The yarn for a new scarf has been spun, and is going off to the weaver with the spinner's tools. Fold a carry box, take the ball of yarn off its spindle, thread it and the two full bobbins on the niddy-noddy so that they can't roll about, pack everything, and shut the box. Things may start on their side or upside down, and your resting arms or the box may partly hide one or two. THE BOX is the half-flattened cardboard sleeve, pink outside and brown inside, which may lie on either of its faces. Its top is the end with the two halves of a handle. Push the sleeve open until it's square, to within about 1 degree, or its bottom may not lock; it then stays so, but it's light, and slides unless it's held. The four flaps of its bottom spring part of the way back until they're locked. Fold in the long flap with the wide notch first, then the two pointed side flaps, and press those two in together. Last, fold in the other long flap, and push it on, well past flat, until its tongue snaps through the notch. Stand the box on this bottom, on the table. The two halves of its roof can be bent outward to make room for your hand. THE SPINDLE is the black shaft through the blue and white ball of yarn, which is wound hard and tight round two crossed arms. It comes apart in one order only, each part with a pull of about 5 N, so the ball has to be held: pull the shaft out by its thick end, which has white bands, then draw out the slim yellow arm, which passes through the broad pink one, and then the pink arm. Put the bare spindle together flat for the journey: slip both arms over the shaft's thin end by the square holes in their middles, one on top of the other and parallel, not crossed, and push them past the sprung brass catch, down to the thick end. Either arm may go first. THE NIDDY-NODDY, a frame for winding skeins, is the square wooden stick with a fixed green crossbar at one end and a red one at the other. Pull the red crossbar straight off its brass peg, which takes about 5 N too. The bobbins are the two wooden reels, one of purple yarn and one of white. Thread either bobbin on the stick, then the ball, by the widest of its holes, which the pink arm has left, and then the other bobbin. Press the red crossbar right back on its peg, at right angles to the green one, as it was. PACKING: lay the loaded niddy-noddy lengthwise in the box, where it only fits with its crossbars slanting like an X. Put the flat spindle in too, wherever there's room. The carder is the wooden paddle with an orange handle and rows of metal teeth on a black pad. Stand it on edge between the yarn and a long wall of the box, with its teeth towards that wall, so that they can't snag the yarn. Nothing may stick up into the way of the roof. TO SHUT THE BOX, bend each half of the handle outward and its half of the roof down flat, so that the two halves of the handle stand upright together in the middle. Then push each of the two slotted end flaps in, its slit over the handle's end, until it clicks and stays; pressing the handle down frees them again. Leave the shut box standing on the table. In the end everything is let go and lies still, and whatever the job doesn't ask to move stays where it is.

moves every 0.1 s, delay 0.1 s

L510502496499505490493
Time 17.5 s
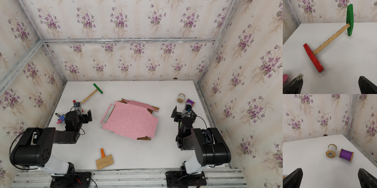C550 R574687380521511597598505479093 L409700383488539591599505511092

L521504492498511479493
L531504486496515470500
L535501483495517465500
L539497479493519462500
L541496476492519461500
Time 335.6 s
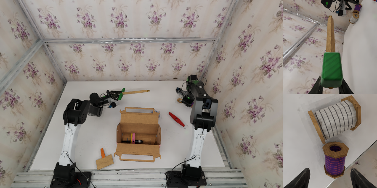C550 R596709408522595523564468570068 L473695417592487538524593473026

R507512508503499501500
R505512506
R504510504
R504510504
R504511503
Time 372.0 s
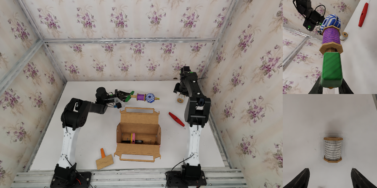C550 R581699418511595528592501461070 L488688405598499519508593464026

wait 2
R504515504501501499500
R507526507
R509535508502501499500
R508527507
R507522508
R506515510
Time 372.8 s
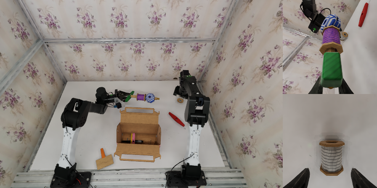C550 R583709420512595528592501460070 L488688405598499519508593464026

R505516508
R504514504
R504514502
R503513501
R504512502
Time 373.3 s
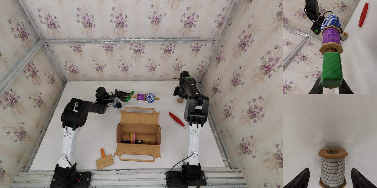C550 R583713423512595530591501459070 L488688405598499519508593464026

R504513501
R504514501
R504513501
R503511501
R502508500
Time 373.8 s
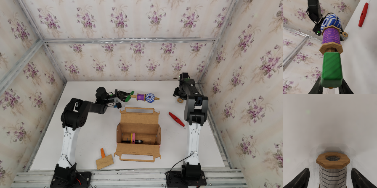C550 R584716424512595530591501459070 L488688405598499519508593464026

R502505499
R502503499
R502502499
R502502498
R502502498
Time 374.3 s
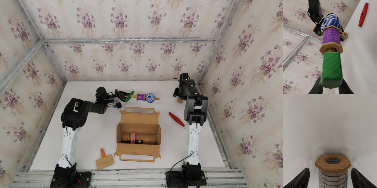C550 R584717424512595530591501459070 L488688405598499519508593464026

R501502498
hold
hold
hold
hold
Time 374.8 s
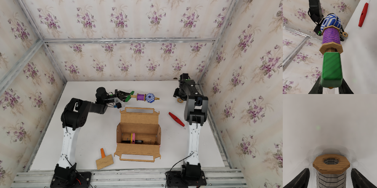C550 R585718423512595530592501460070 L488688405598499519508593464026

hold
R500500500500500500460
R500500500500500500460
R499500500500500500460
R499500500500500500460
R499500500500500500460
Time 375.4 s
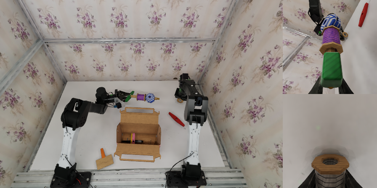C550 R585718423512595530592501460041 L488688405598499519508593464026

R499500500500500500460
R499484499 L506501500511503499490
R498469497 L511503500522505498490
R492458492498492499490 L510505499520505498490
R486450490498485498490 L508509496513504500490
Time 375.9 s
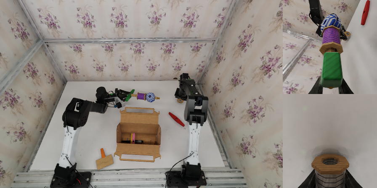C550 R585716422512596527592500461041 L490687407598494517510597476026

R478448483497475497490 L505507493506502500490
R472445478497467497490 L504502496505501500490
R465442475498461497490 L503503497
R461446471498457498490 L503505498
R462454467496456499490 L503506498
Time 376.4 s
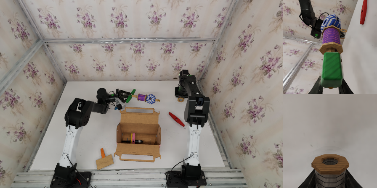C550 R578703415508597523600493495041 L491687405599493514510598482026

R463459465496455499490 L502507499
R465462463496455500490 L501506499
R465461461496454500490 L500505500
R465460461498454501490 L499502500
R465460459498454502490
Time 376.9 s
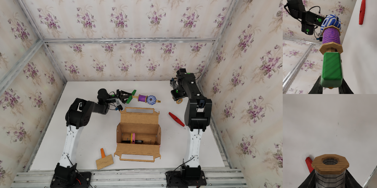C550 R568694403501599517588491546041 L491688405599493514509598483026

R466463456498454502490
R467464455499454503490
R468467456499456504490
R469469457499459504490
R463475469500467504490
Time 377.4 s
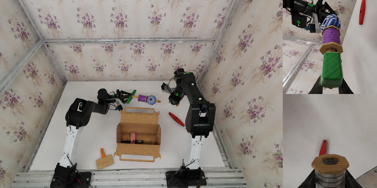C550 R559686389494599512554493584041 L491688405599493514509598483026

R456481478500473505490
R464485486500483505490
R476486489500490505490
R488486492500496505490
R493486494501498504490
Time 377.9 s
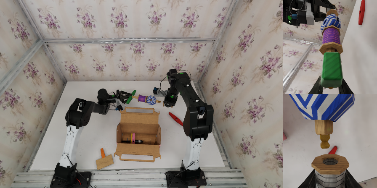C550 R549684385491599509534495594041 L491689405599493514509598482026

R493486494501498504490
R493486495501499504490
R494486495501499504490
R495487497502499503490
R497490498502499502490
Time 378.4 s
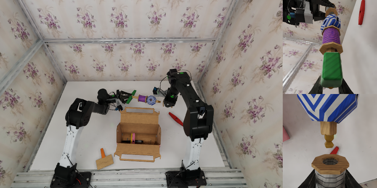C550 R548682384488599508533496594041 L491689405599493514509598482026

R498494499
R500498500
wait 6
R498503502
R495505503500500501490
R494506504
R493508505
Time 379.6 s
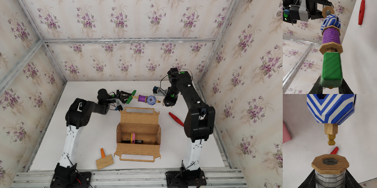C550 R548680384487599510533495594041 L491689405599493514509598482026

R491509505
R490511504
R493511504
R495511503
R497511502498502501490
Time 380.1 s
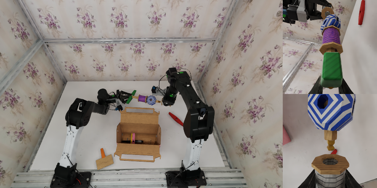C550 R546680385486598512531493595041 L491689405599493514509598482026

R497511502497502501490
R498511501497502501490
R498511501497502501490
R498511501497502500490
R499511500497501500490
R499509499
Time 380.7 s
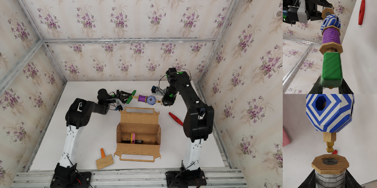C550 R545682386486598511533495594041 L491689405599493514509598482026

R499504499
hold
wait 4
R498499501
R497500501
R495500502
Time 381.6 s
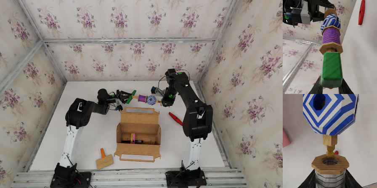C550 R545683385486598509533496594041 L491689405599493514509598482026

R494500503
R493500504
R492499505
R492497506
R491497507
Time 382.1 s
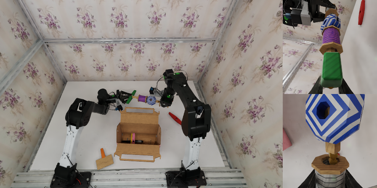C550 R542684386486599509533497594041 L491689405599494514509598481026

R490498506
R492498506
R493498506
R492498506
R492498506
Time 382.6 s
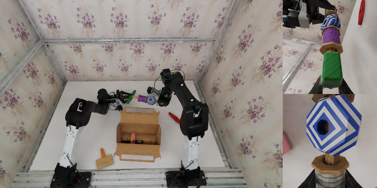C550 R539685387486599509533496594041 L491689405599494514509598481026

R490498505
R489498505 L502499499
R488499505 L503499499
R486499506 L503499498
R484500505 L503499498
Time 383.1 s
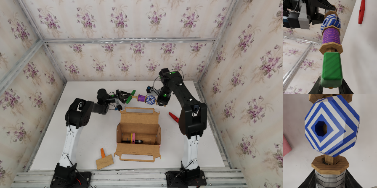C550 R539685388488599508535496594041 L490689406599494515509598481026

R482500506 L503499498
R500500500500500500490 L503499498
L503499498
L503499498
L503499498
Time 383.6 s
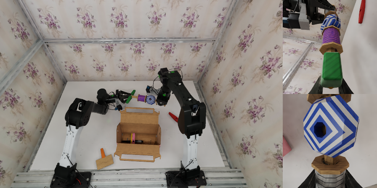C550 R539685388489599508536496593041 L490689406599494515509598481026

R500499500 L503499498
R501498501501498502490 L503499498
R502497501501498503490 L502499498
R502497501502497503490 L501499498
R498497502502497503490 L500499499
R495497503502498502490 L499498499
R492497504502498501490 L499498500
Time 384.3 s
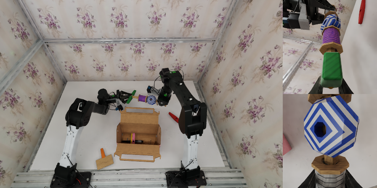C550 R539685388488599507535497594041 L491689405599494515509598481026

R490497505502498501490 L499498500
R488497506502498501490 L499498500
R486498507502498501490
R485499507
R489500508 L497501503
R494499508 L496502504
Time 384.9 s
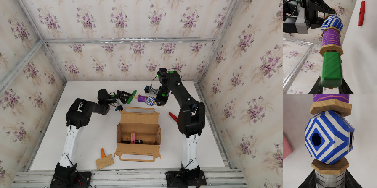C550 R535685388486599508532497595041 L492689404599493513509598483026

R494499508 L496502504
R493500508 L497502503
R492500508 L497502503
R491500508 L498502503
R491499508 L498502502
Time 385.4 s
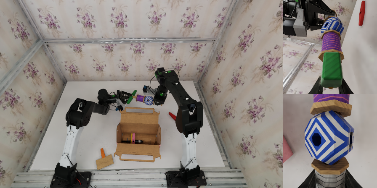C550 R532685390486599508532497595041 L492689404599493513509598482026

R493499508 L499501502
R493499508
R493499508
R493499507
R493499507
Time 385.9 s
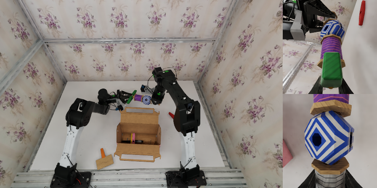C550 R529686391485599508532497595041 L492689405599493513509598482026

R493499507
R494498508
R494498507
R493498507
R494498507
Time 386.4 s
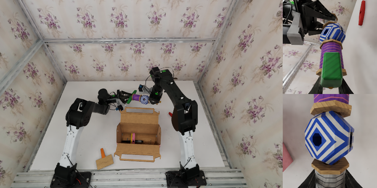C550 R526686392485599508532497595041 L492689405599493514509598482026

R495498506
R497498504
R498498503
R499498504
R499498504
R499498504
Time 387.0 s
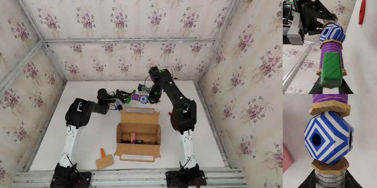C550 R525686393485599508533497595041 L491689405599493514509598482026

R499499503
R499499502
R499499502
R499499502
R499499502
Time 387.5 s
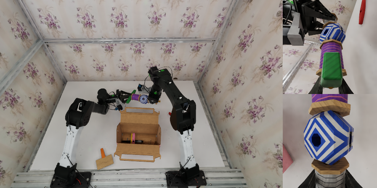C550 R525686393487599508533497594041 L491689405599493514509598481026

R499499502
hold
hold
L501501498
L501501498
L501501498
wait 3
R499500500500500501524
R499500500500500501524
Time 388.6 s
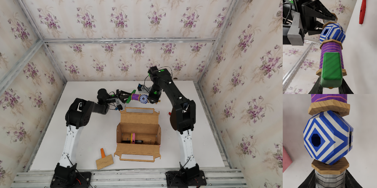C550 R525686393487599509533496594042 L491689406599493515509598481026

R499500500500500501522
R503500498 L498501501
R507501497 L494500504
R506501497 L494501504
R505501497 L495501503
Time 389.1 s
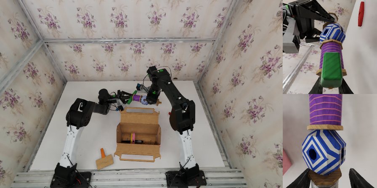C550 R523685394485598510532495594063 L493689404599493512509598483026

R507483496 L496500503
R510464494500500500500 L496500503
R511446491506501502494 L496500503
R513441485510501504494 L497500502
R516441474517500506500
R516431469526500509500
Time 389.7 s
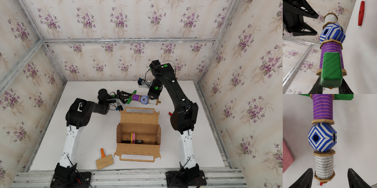C550 R526671392483597517535489593058 L492689404599494513509598482026

R520436469529502509500
R519443480531504509500
R525472492520509504500
R530498500508514500500
R538518507496520495500
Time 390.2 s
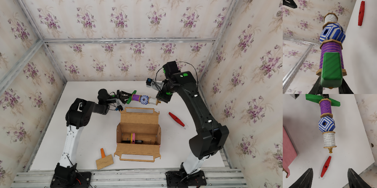C550 R535654379477588542541470586058 L492689405599493513509598482026

R545530506488524491500
R550534501482526488500
R553538496477527485500
R552534492477526484500
R550531488478524484500
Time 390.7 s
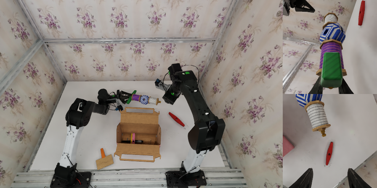C550 R551667381498597524562483576058 L492689405599493513509598482026

R543534489478520485500
R537539493478516486500
R526550500479511489500
R519558505479507491500
R513563506481504493500
